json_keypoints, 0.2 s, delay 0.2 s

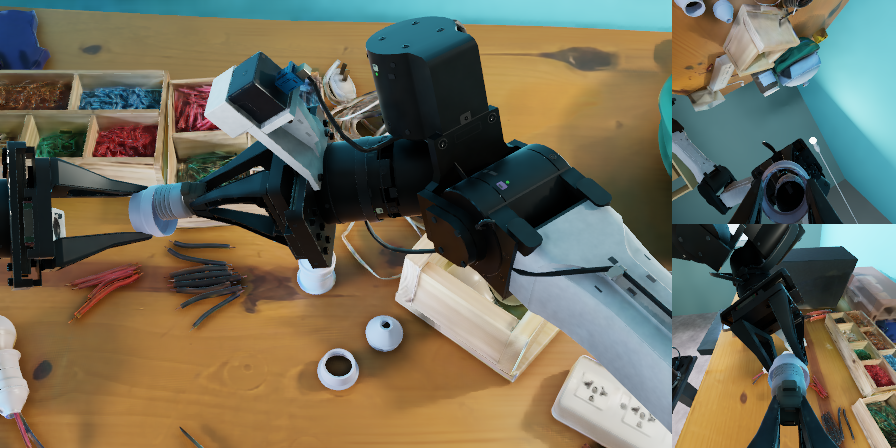R 373 95 299, 6 94 -32, 99 -9 -6, 14. L 376 156 271, 26 -93 -28, 87 10 48, 32. Camera 30 18 792, 55 -3 -84, 1 -100 4
{"right": {"points": [365.5, -18.6, 337.6, 356.1, 96.1, 299.7, 390.1, 93.2, 297.6]}, "left": {"points": [344.8, 267.2, 304.0, 398.6, 158.9, 283.0, 353.4, 153.6, 258.4]}}

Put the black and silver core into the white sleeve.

{"right": {"points": [367.8, -21.3, 328.3, 364.1, 92.8, 290.1, 383.9, 91.2, 288.5]}, "left": {"points": [344.7, 267.2, 304.0, 394.0, 158.3, 280.7, 357.7, 154.0, 261.0]}}
